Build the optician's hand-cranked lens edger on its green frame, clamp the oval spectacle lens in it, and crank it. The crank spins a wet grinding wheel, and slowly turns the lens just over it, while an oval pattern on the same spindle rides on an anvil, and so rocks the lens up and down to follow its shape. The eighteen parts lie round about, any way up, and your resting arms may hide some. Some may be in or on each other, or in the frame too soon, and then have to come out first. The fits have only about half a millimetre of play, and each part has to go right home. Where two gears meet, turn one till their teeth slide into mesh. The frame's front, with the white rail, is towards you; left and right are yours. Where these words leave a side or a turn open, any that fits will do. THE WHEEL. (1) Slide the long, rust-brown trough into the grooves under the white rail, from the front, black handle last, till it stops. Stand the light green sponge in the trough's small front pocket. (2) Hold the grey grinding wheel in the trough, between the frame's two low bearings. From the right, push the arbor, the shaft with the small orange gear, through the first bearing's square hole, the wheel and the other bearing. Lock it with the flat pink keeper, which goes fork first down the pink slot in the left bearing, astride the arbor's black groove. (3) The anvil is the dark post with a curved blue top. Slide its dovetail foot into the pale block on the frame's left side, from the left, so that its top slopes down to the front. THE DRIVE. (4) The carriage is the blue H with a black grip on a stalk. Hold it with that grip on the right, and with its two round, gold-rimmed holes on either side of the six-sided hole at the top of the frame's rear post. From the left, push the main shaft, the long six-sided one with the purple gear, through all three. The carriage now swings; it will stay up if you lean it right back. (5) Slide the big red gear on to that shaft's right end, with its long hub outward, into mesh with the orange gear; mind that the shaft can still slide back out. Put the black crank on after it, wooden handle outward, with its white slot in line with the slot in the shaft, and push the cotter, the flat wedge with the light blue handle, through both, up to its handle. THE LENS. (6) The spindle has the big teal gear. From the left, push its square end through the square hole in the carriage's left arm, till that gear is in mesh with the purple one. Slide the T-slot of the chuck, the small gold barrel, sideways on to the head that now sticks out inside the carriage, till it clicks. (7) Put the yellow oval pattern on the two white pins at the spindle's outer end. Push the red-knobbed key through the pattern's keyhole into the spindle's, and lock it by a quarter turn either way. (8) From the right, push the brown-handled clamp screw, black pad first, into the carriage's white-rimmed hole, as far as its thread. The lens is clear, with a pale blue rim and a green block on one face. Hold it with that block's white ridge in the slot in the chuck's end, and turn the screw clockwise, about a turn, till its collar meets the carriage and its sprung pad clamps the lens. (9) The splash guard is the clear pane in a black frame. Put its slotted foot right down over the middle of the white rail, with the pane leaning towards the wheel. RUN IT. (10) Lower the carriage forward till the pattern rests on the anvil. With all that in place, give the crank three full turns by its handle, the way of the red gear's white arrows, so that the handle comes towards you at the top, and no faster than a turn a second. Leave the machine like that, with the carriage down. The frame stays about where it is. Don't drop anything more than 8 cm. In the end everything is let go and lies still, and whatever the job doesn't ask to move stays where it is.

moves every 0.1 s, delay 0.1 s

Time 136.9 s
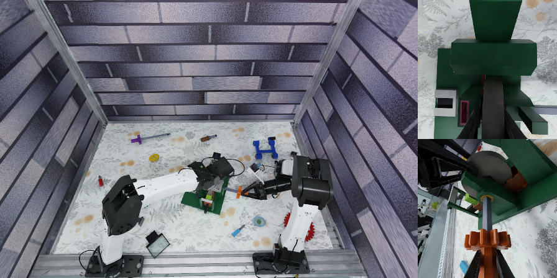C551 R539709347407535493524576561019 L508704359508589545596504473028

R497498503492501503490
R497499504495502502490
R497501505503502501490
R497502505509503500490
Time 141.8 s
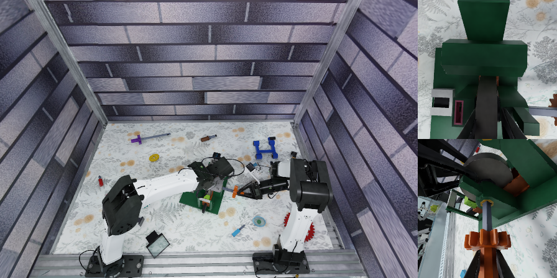C551 R534709347408538496527573562019 L508704359508589545596504474028

hold
R500501501503499500490
R501503502505499501490
R501504501505499501490
R501504501505499501490
R501504501503499501490
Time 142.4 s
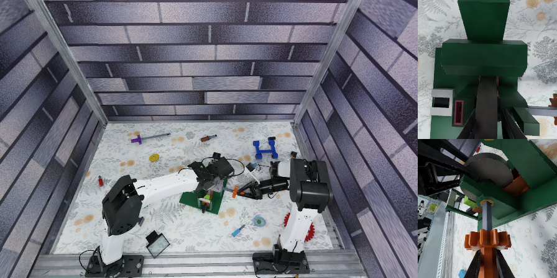C551 R535709347408538496527572564019 L507704359508589545596504474028

R501504501
R501503501
R500501501501501502490
R498501502
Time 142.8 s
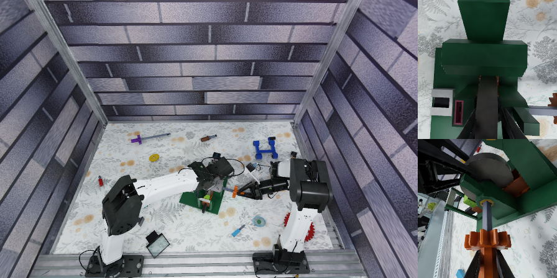C551 R535709347407538496526570566019 L507704359508589545596504474028

R496501503
R494501504
R493501504
R492501505
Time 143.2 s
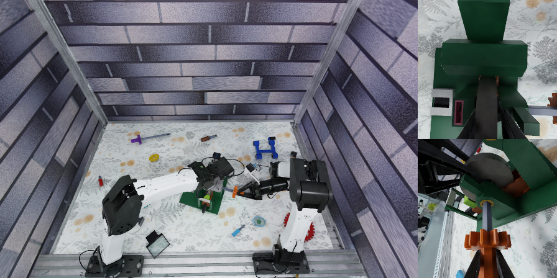C551 R534709347407537497526571566019 L507704359508589545596504474028

R492500505
R492500505
R492500505
R492500505
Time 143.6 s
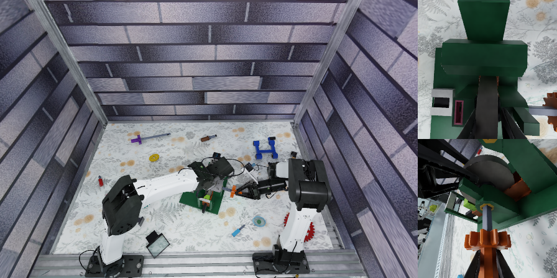C551 R532709348407536497525572564019 L507704359508589545596504474028

R492500505
R491500506
R490500506
R500500500500500500490
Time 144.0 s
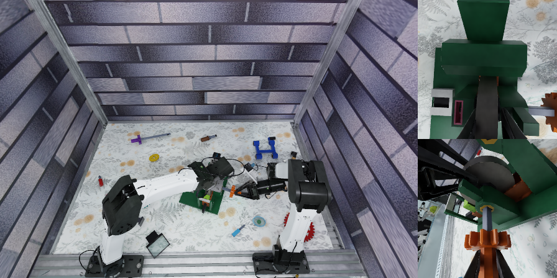C551 R532709348407536497526572564019 L507704359508589545596504474028

R500500500
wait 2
R500500501501500499490
R501501502501499498490
R502500503
R502500505502499498490
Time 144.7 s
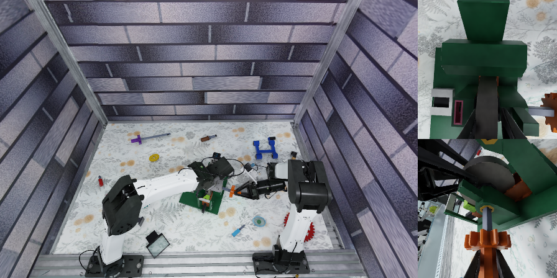C551 R532709348407536497526572564019 L507704359508589545596504474028

R502500504
R501500504
R500500503
R499499501500500499490
